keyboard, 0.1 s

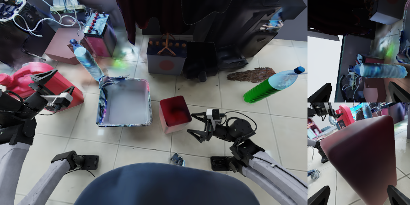R 178 579 129, -92 17 35, 39 34 86, 92. L -369 428 268, 47 15 87, 13 96 -23, 91. Camera 749, -1 93 37, 100 1 0

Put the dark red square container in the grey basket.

R> a3 r1 L> d12 f6 w1 k2 e2 l1
